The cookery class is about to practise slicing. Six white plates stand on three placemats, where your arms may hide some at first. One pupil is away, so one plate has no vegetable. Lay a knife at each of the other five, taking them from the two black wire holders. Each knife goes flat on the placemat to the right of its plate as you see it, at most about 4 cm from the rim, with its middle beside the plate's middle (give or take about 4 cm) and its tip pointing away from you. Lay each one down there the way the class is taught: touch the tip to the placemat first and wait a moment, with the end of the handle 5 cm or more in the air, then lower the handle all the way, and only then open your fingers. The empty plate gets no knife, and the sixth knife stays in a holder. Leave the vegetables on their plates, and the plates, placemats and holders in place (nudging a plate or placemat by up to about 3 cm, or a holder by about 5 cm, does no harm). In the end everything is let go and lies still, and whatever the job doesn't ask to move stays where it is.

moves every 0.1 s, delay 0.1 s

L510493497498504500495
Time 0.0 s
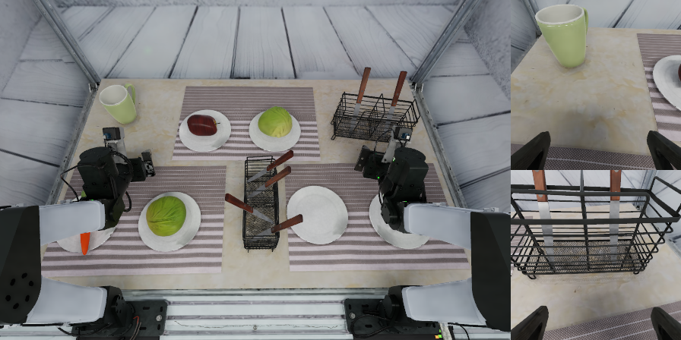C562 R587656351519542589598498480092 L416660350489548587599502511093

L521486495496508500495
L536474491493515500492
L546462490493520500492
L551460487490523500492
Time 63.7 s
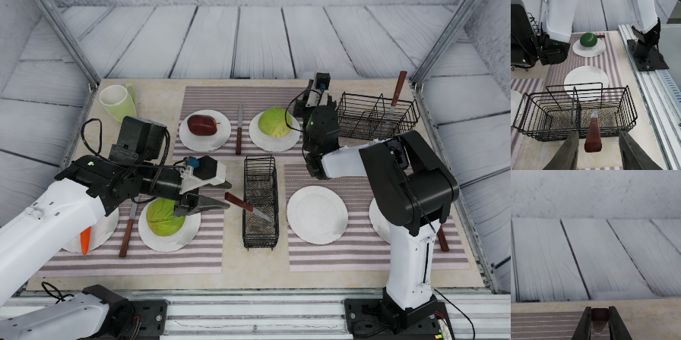C562 R540633389507490599600500493016 L488626303588548499498502400039

R499517485497501499500 L497513503497496504500
R500515491497501498500 L498512502497497503500
R501514494497501498500 L498508501498498502500
R501513496497501498500 L499503501
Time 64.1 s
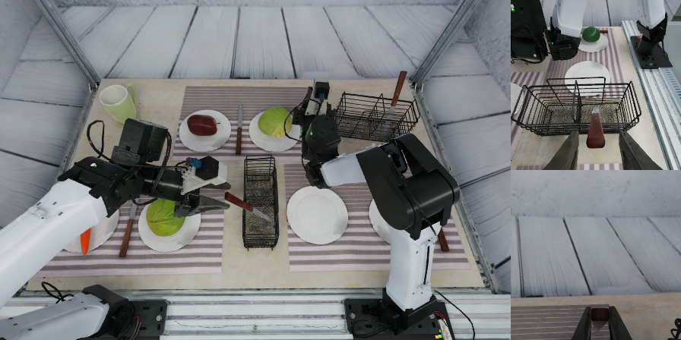C562 R539634385507489599600500493016 L488629303586551501501500400039

R501514497497501498500
R501514497497501498500
R501514497496501498500
R501514497496501498500
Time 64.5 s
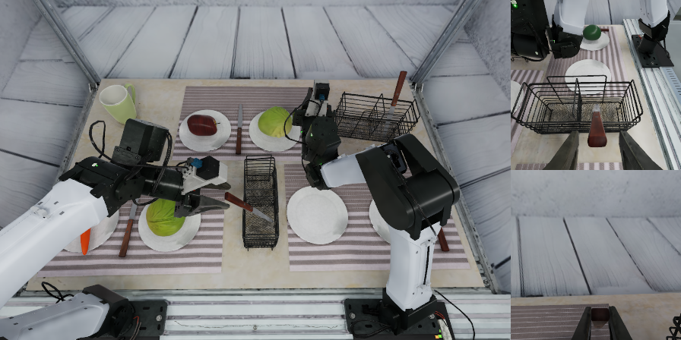C562 R539634385507489599600500493016 L488629304586551501501500400039

R500513498496501498500
R501513499496501498500
R501512500497501499500
R501512500497500499500
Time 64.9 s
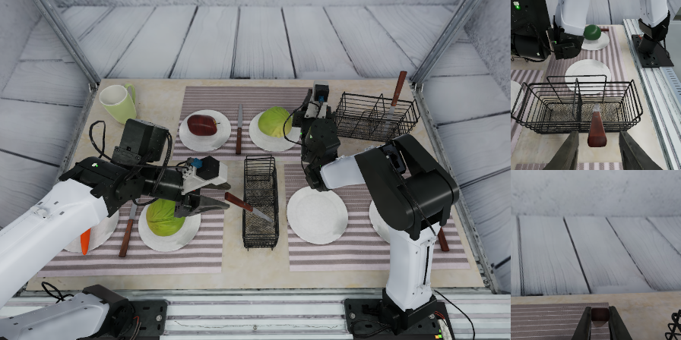C562 R539635384507489599600500493016 L488629304586551501501500400039

R501513499497500499500
R501512499497500499500
R501512500497500499500
R500514496492500499500
R500517492487500499500
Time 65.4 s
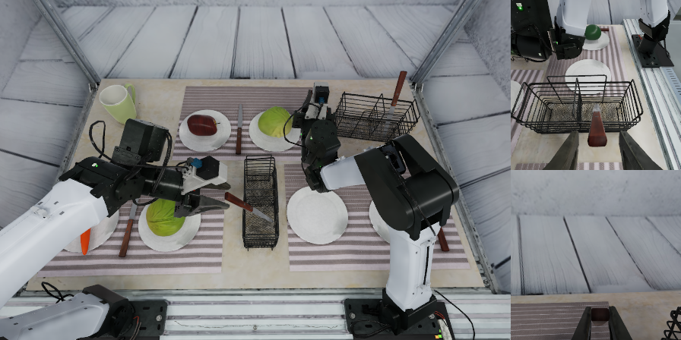C562 R539635383507489599600500493016 L488629304586551501501500400039

R500522485479500500500
R501525482474500501500
R502528480471499502500
R502531479469498502500
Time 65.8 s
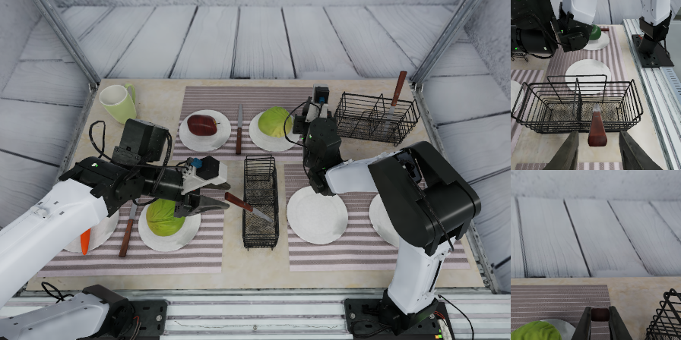C562 R539637379507505600600498493016 L488629304586551501501500400039

R502536478467498502500
R501541476466497502500
R500543476465496502500
R500543477464495501500
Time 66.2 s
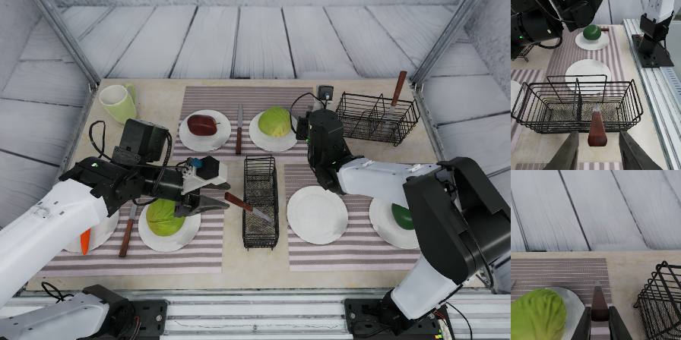C562 R541642372506533594600498495016 L488629304586551501501500400039

R501543478464495501500
R501542477464495502500
R504540478464496502500
R504536479465497503500
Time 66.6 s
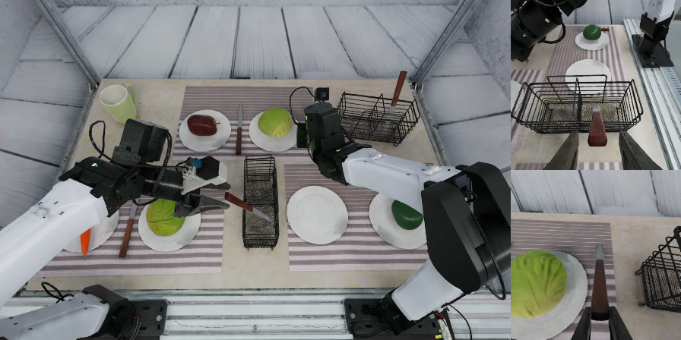C562 R541651367503559581600496499016 L488629304586551501501500400039

R502535480466498503500
R500538480465499503500
R500542479464499503500
R500542478463500503500
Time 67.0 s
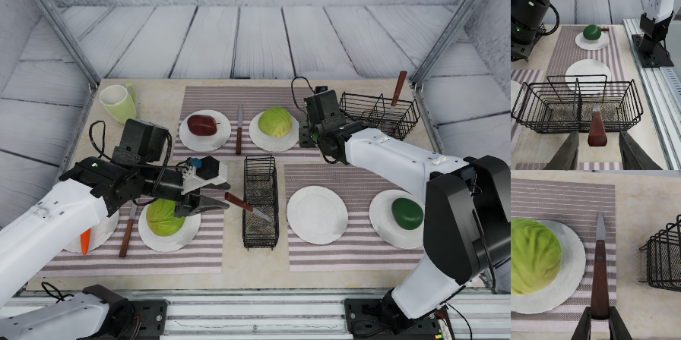C562 R541655365502576565600496501016 L488629304586551501501500400039

R500541478463500503500
R500539478464501503500
R500538478464501503500
R500535478466501503500
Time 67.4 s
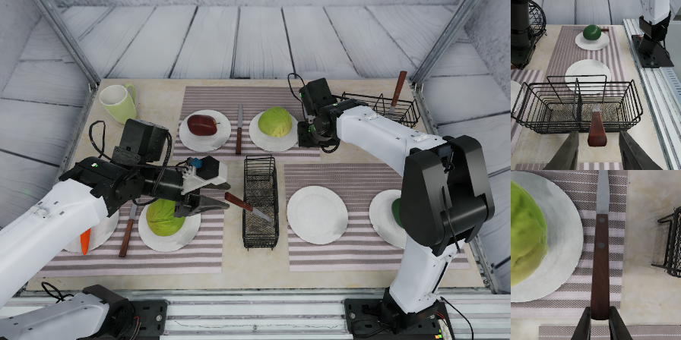C562 R542664363503592540600495502016 L488629304586551501501500400039

R499526480473501503500
R499522481480501504500
R499517484485501504500
R499516488488502503500
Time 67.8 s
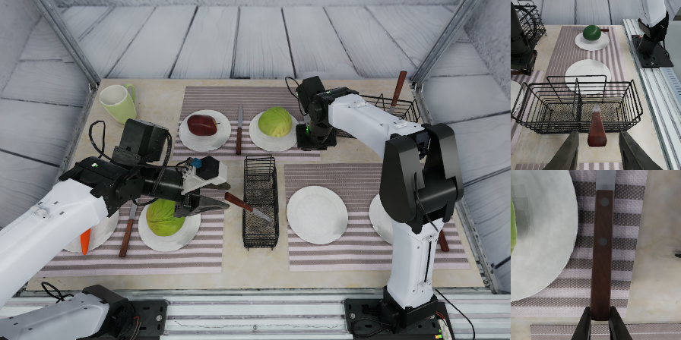C562 R542671360503598520600496503016 L488629304586551501501499400039

R499516493490502503500
R499516494491502503500
R499514495492502503500
R499513495491502503500
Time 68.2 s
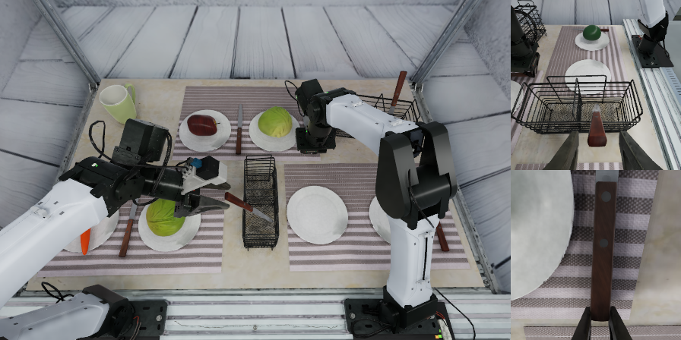C562 R542674359503599515600496503016 L488629304586551501501499400039

R499511496491502503500
R499511496490502503500
R499510495490502503500
R499509495492502503500
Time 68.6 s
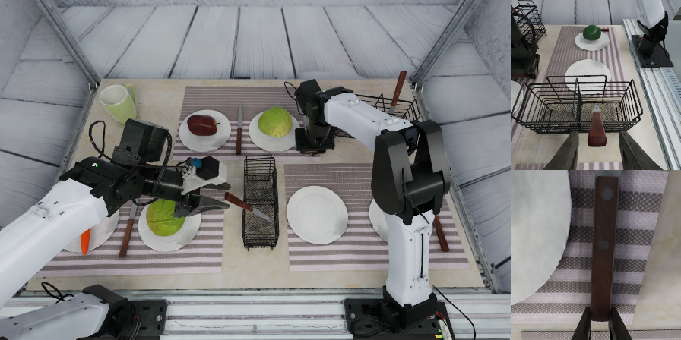C562 R542675359503600509600496503016 L488629304586551501501499400039

R499508495493502503500
R499507495494502503500
R500507496494502503500
R500507496495502503500
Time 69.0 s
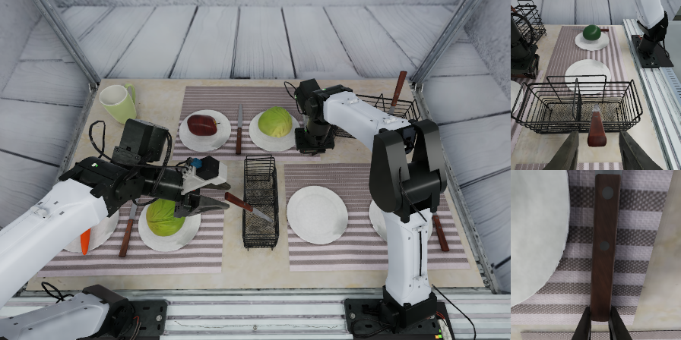C562 R542675359503600508600497503015 L488629304586551501501499400039

R500507496495501502500
R500507496496501501500
R500507496497500500500
R500507496
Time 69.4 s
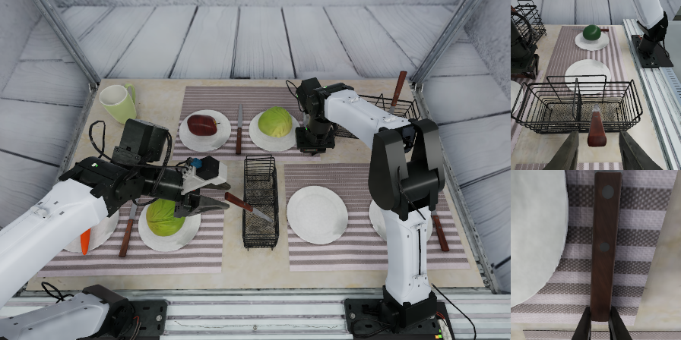C562 R541676359501600505600499502015 L488629304586551501501499400039

R500506496
R500506496
R500506496
R500506496
R500506496
R500506496
R501506497
R501506497
R501506497
R500506496
R500506497498500500514 L500500500500500500495
R500506496498500500514 L500500500500500500495
R499506497499500500509 L500500500500500500492
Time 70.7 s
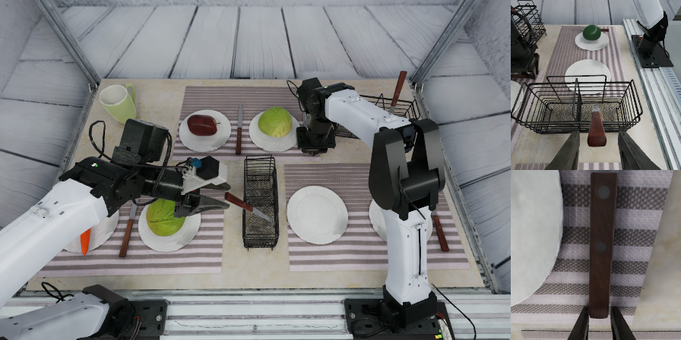C562 R543676359501600504600499500028 L488629304586551501501499400035

R497505498 L500500500500500500492
R497505497 L500500500500500500492
R497505498 L500500500500500500492
R497506497 L500500500500500500492
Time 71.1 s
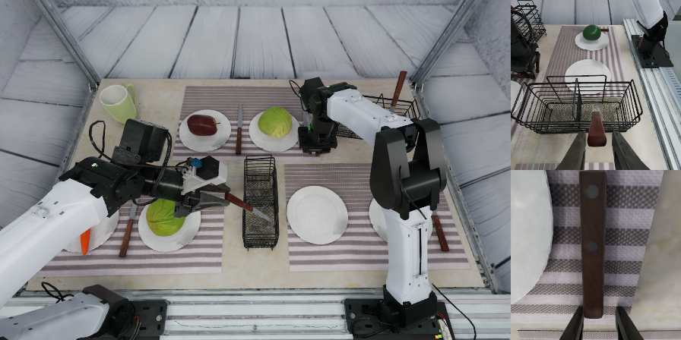C562 R543676359500600504600499500028 L488629304586551501501499400023

R497505498 L500500500500500500492
R497505497 L500500500500500500492
R497505497 L500500500500500500492
R497506497 L500500500500500500493
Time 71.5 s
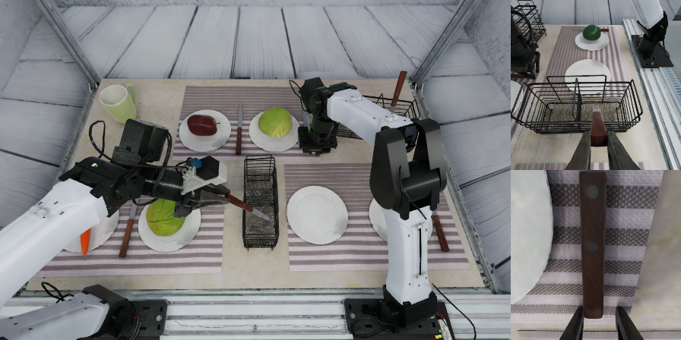C562 R543676359500600504600499500028 L488629304586551501501499400017

R497505497 L500500500500500500495
R497505497 L500500500500500500506
R497493499 L498489500499497500500
R497481500501499500500 L496479499499495500500
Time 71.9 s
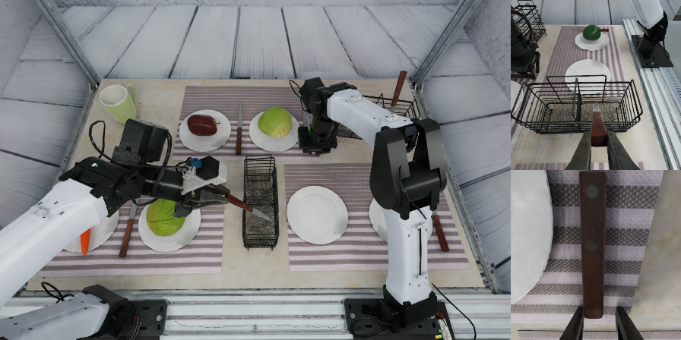C562 R543676359500600504600500500028 L488629303586551501501499400016

R496461502503499500500 L492462496499490500500
R497442504506499500500 L490447497499486500500
R496424513513499500500 L488439497499483500500
R496413520518499500500 L488440496497482500500
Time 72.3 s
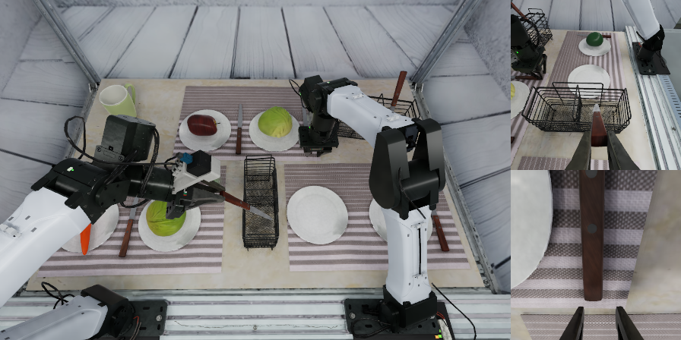C562 R543672357501600500600499501028 L486618301587549507508500400016

R496424517518500501500 L491464497495486501500
R498436514517500501500 L492470496494486501500
R500450510514500500500 L492471495494485501500
R500458511513500500500 L492463494496485501500
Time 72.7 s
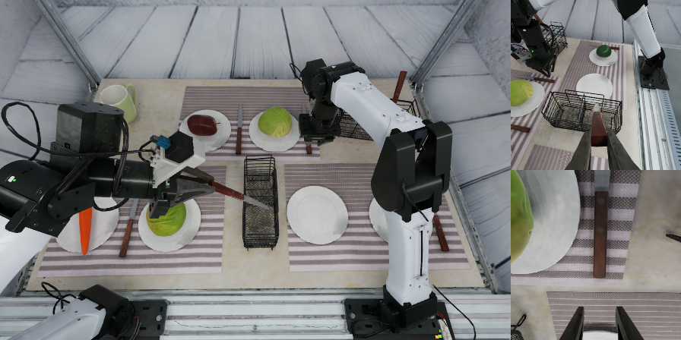C562 R542662359500600504600500501028 L482604299585549517522496403016

R500460512513500500500 L490454493499482499500
R499460514514500500500 L488454494499478499500
R499461513513500500500 L488464498498479500500
R498467511511500501500 L486472505499476501500
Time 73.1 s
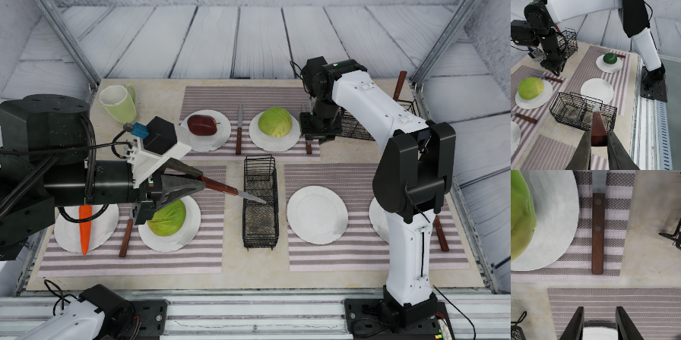C562 R542657360501600509600499501028 L480590294583548529535496406016

R499479507507500501500 L484478512499472501500
R500493503 L481488520499469502500
R500503501 L480492525501467502500
R500506501 L479499530502466502500
